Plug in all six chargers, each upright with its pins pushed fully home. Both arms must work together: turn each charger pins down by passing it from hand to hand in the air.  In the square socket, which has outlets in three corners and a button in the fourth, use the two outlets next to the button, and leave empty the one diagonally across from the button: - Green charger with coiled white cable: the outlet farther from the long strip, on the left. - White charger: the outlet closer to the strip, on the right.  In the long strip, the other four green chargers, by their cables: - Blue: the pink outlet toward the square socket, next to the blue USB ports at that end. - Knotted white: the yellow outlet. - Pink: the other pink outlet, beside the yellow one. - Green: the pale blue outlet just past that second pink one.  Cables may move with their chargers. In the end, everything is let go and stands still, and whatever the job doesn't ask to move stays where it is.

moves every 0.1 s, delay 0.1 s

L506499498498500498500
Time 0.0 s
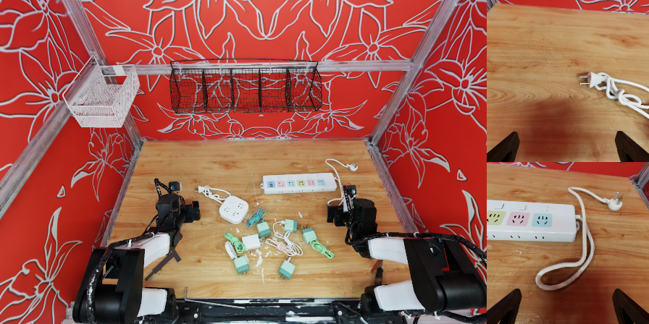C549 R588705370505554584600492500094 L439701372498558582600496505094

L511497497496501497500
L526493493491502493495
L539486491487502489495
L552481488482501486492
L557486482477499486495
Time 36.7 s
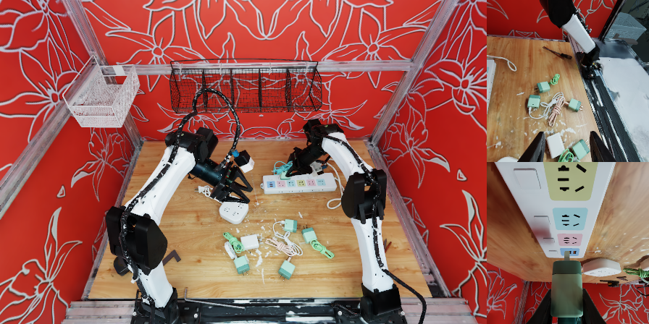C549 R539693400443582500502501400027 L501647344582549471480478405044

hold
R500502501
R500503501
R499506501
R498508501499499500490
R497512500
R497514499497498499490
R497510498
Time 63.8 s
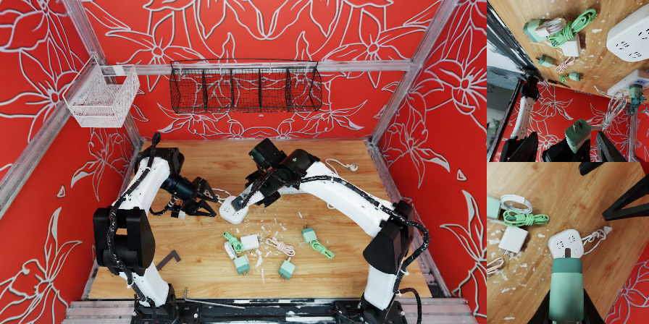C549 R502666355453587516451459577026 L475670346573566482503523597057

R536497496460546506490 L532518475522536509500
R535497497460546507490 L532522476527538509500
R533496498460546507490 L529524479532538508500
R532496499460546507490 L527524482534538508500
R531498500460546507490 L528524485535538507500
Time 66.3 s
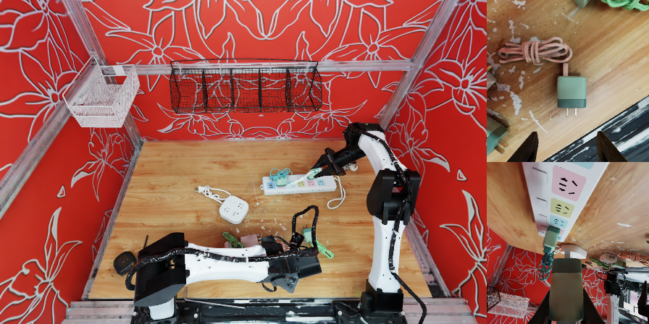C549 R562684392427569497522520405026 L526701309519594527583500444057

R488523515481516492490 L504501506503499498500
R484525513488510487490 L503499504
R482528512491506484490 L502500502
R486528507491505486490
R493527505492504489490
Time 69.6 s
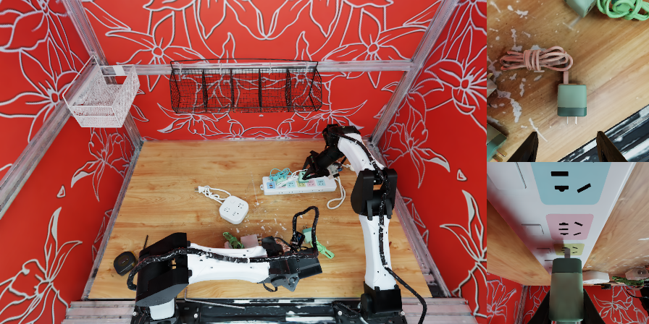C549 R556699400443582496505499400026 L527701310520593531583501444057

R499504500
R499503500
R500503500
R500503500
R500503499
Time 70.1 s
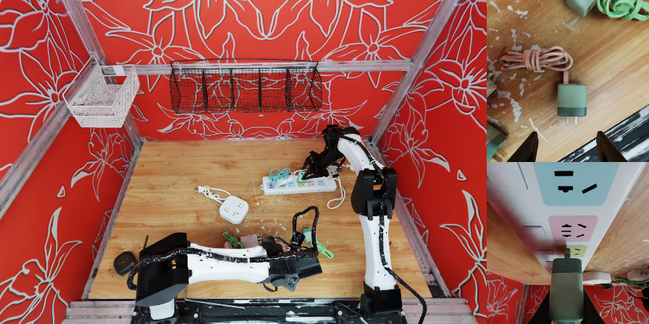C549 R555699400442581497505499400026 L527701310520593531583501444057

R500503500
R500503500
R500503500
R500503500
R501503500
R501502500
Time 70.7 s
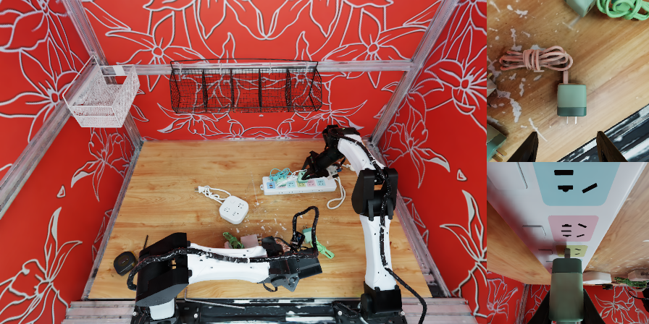C549 R555699400442581498504500400026 L527701310520593530583501444057

R501502500
R501502500
R501502500
R501502500
R501502500
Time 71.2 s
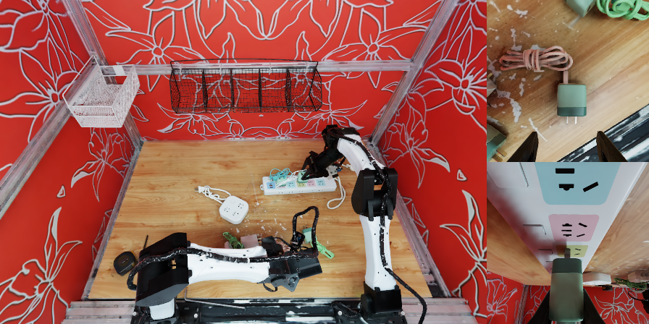C549 R555699400443582498505501400026 L527701310520593530583501444057

R501502500
R501503499
R501503499
R500503498
R499504498
R498504498
R498504498
R497504498
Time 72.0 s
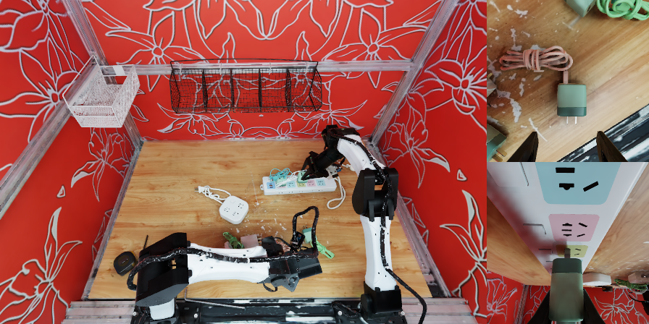C549 R555699400443582499505502400026 L527701310520593530583501444057

R496504498
R496505498
R495505498
R496505498
R496505498
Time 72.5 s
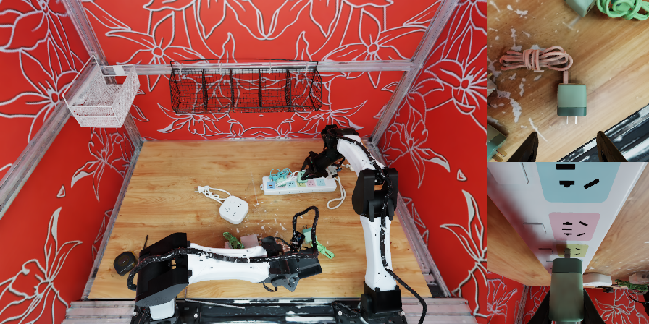C549 R554699400443582499505502400026 L527701310520593530583501444057

R497505497
R497503498
R499499499
R499498499498501502490
R499497499
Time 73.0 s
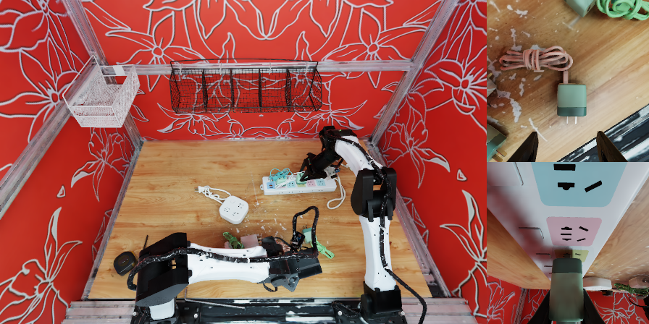C549 R554701399445584499506502400026 L527701310520593530583501444057

R499497499
R499496499
R499496498
R499496499
R499496499
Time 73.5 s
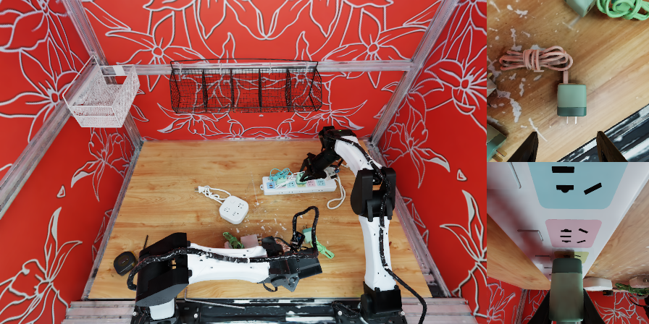C549 R554702400445584498505501400026 L527701310520593530583501444057

R499496500
R499497500
R499497500
R499498500
R499498500
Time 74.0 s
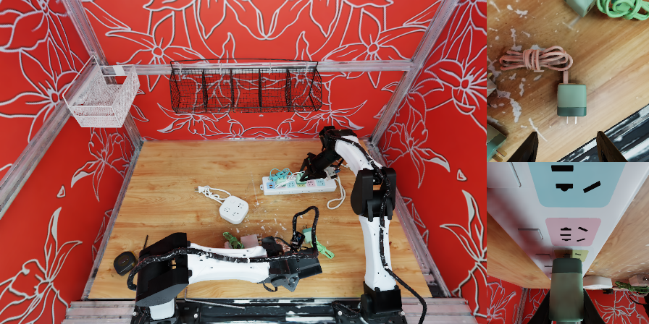C549 R554701399444583498505501400026 L527701310520593530583501444057

R500501501
R501503502
R501504503
R502505503
R502507504
R502509504500500498490
R502510504500500497490
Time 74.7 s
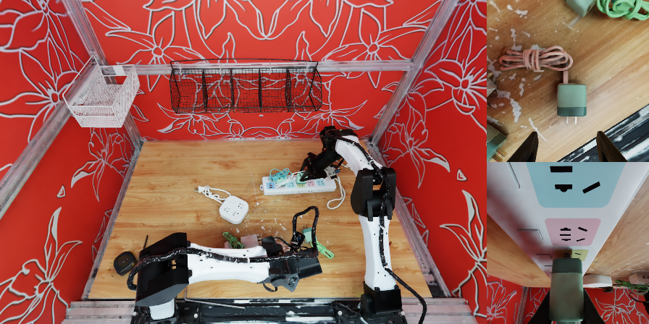C549 R554701400443582497504500400026 L527701310520593530583501444057

R502510504501500496490
R502509504501500496490
R502508503501500496490
R502508504502500496490
R502508504502499496490
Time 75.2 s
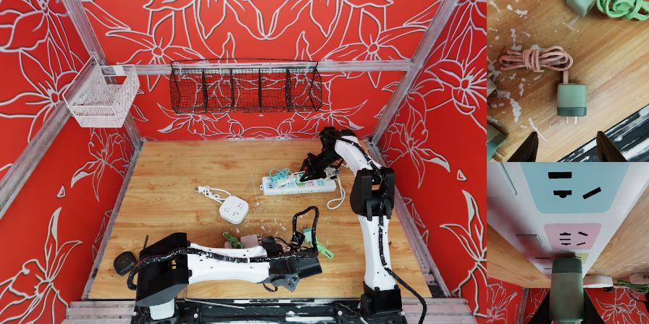C549 R554702400443582497504499400026 L527701310520593530583501444057

R502508504502499496490
R502507503502499496490
R502506503502499496490
R502503503502500497490
R503502502
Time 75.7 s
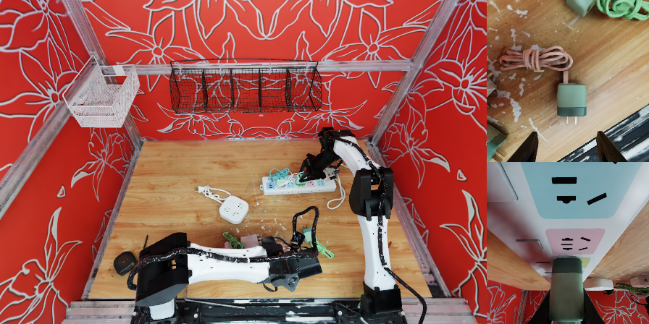C549 R553703400444583497504499400026 L527701310520593530583501444057

R503502502
R503502502
R503502502
R502502502
R502502502
R502502502
R501501502
R501501502
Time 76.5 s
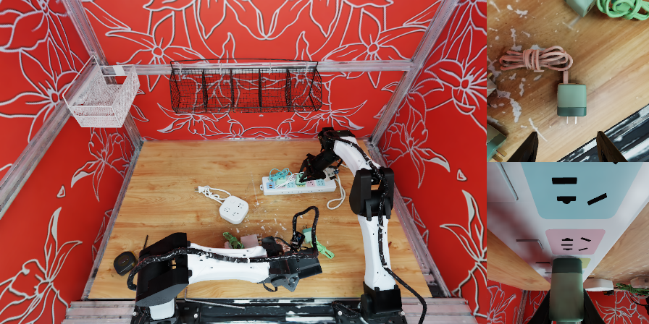C549 R553703400445583497504499400026 L527701310520593530583501444057

R501501502
R501501502
R501501502
R501501502
R501501502
R501501502
R501501502
R501500501500500499540 L501504500
R500498500500500499540 L502508500
R500498500500500500533 L504517501
R496495492496499503500 L506525502
R496492489495499505500 L507529504
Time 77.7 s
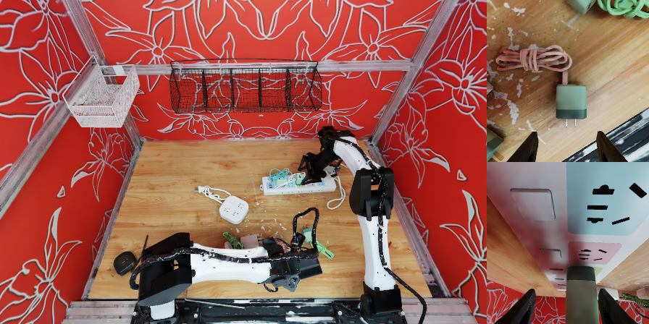C549 R555705403449586502504505400065 L527704310519593530583501444057

R497490487494499505500 L509528505
R502484487494499505500 L510523505
R507479487494499505500 L510519505500501497500
R512471487494499506500 L507514505500501497500
R518468487494499506500 L505510505
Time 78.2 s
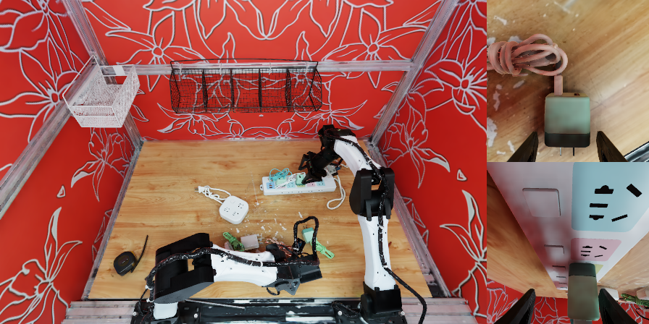C549 R556702404450587503504506400065 L529714311518594530583502444057

R521469485493499506500 L503505504
R521472482493498506500 L503503503
R514479480492497506500 L501502503
R508483479491497506500 L500502503
R502488480491497506500 L500503503
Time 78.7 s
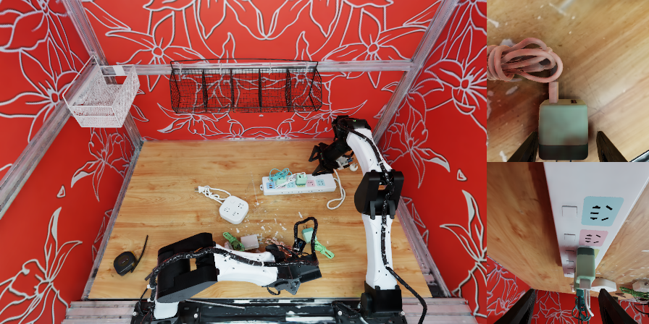C549 R565693406451587507503510401065 L530715311520593530582500443057

R498492479491498507500 L499503502
R497495480491498507500 L499502502
R497495481492499507500
R497492483493499507500
R497492484493499507500
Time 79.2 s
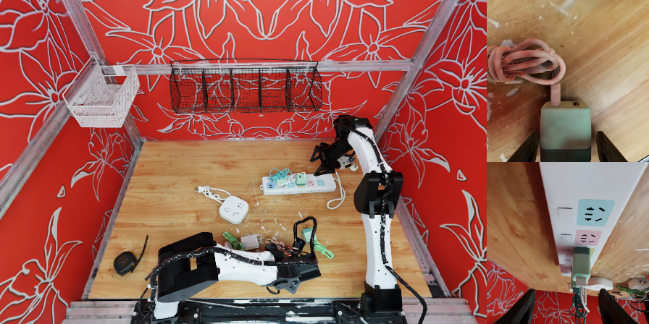C549 R566693404451587504504507400065 L530716312520593530582500443057

R496489486495499507500
R495490489496499506500
R494493491497499504500
R495494494498499502500
R497495497
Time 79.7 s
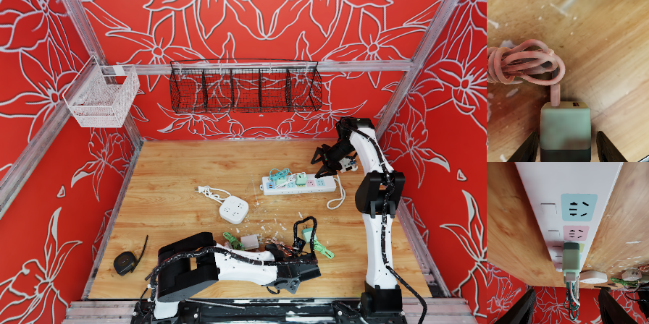C549 R566691401446584499505502400065 L530716312521593530582500443057

R498496499
hold
hold
hold
L500500500500500500460
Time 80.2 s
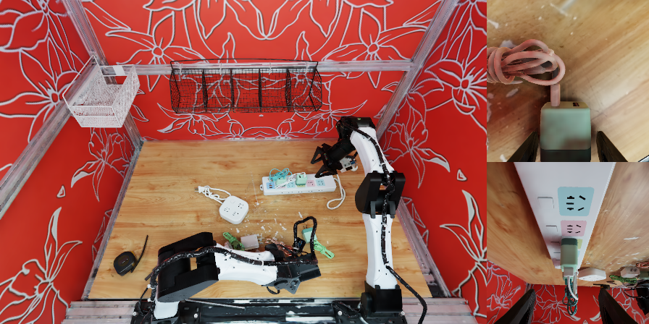C549 R566690401445584499505502400065 L530716312521593530582500443057

L500500500500500500460
L500500500500500500460
L500500500500500500460
L500500500500500500460
hold
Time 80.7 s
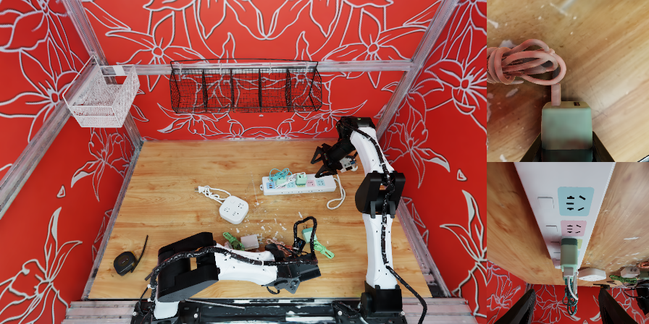C549 R566690401445584499505502400065 L530716312521593530582500443041

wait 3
R500500499503498500500 L500495500
R498499498506496501500 L500490500
R495495494516489502500 L499477503500501500490
R492486495526483503500 L497463506500503500490
R488479495538475504500 L494449518500507499490
R484475499547470505500 L493437528500511497490
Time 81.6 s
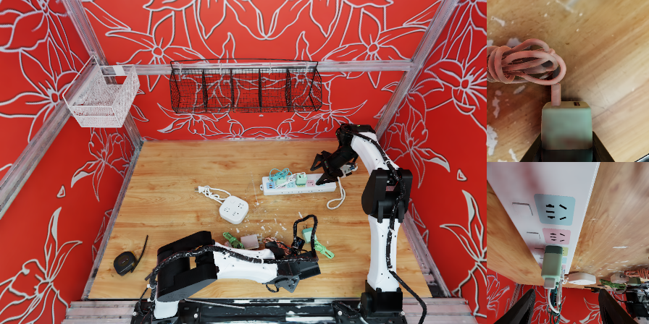C549 R565693394445584499514508401065 L528714313517594528582502442041

R480478499551466505500 L489433540500516497490
R478480501554464504500 L485437544500520498490
R476480502556463503500 L481441544499524499490
R476479501557463502500 L480443542499527500490
R476476501559463500500 L481442540499529499490
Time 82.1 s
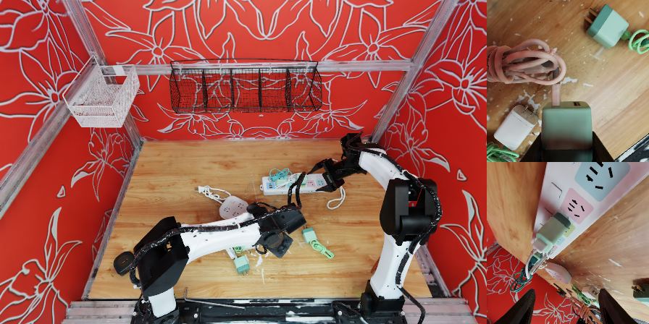C549 R561691386439577518546553429065 L522695332522595523573500432041

R476473500560463500500 L482440539499529499490
R477472500561464498496 L484446535499528499490
R477472499562464498500 L484455531498527500490
R476472497562465496500 L487471518497523502490
R476471496563466496500 L491480508496519502490
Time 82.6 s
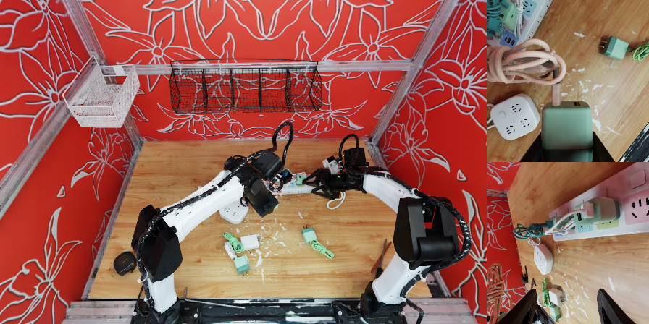C549 R555689379430563533565576493062 L514675353528594517554499416041

R476470494564468495500 L497487497497514501490
R476469493565469495500 L501489494498510499490
R477469492566470494500 L503491493499506498490
R477467492566471494500 L504490496500504497490
R477467491567472493500 L505489499501502497490
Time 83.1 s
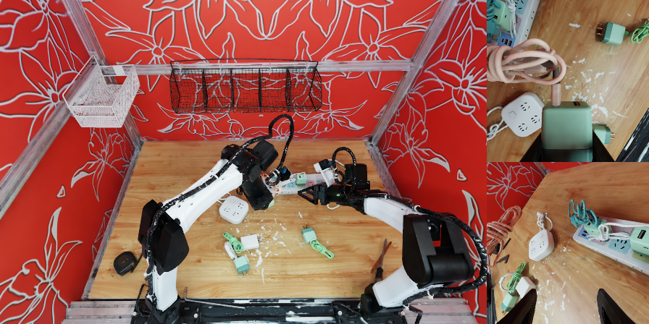C549 R549687372421545541561553559062 L511674354526596510543497410041

R477467489567474493500 L506489500501502496490
R478467487568475493495 L505490500501501497490
R479468485568477493495 L504494500
R479467484568478493500 L502497499
R479468482568479493500
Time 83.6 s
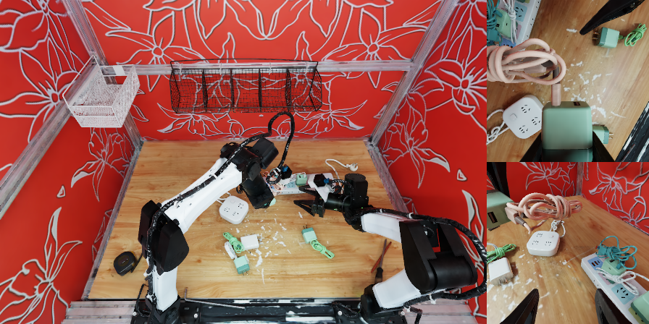C549 R543683367412526541540494591058 L512671354529595510541497409041

R480469481568481494500
R481473480568483494500
R481478480567484495500
R482479479566486495500
R483479480564488496500
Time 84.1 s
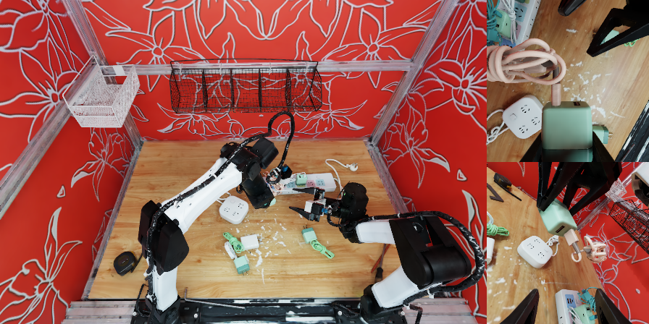C549 R536677360406507533518429568058 L512671354529595510541497409041

R485479479561489497500
R488483484550492498500
R491486487539494499500
R494490491525496500500
R496494494516497500500
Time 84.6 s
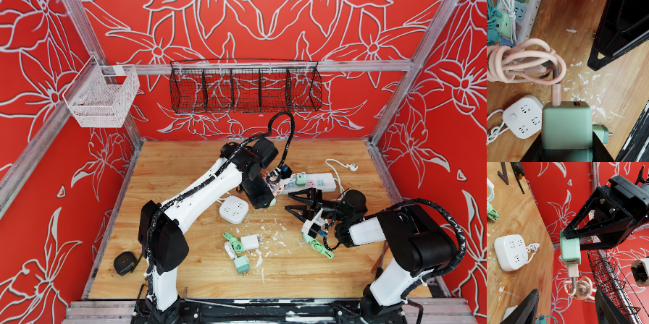C549 R532672355403496522509402519058 L512671354529595510541497409041

R497497497509498500500
R498500498505499500500
R498500499503499500500
R498500499
R498501499
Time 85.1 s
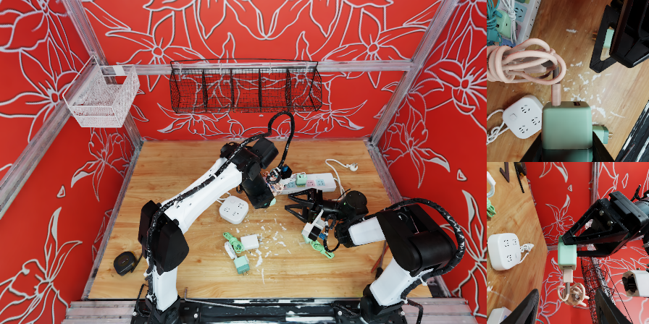C549 R531671354402494520508401510058 L513671354529595510541497409041

hold
hold
hold
hold
hold
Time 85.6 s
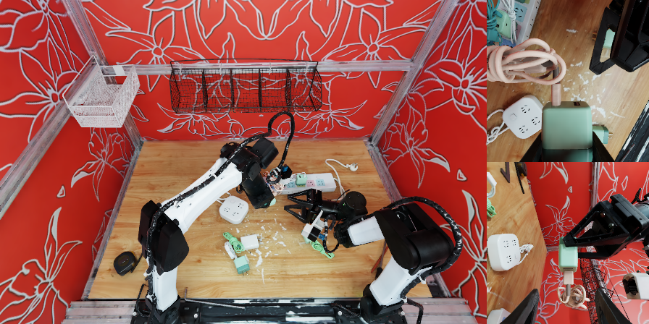C549 R531671353402494519508401509058 L513671354529595510541497409041

hold
R496499501
R492499502500499501500
R485498504501499501500
R480496508502499501500
R477493510
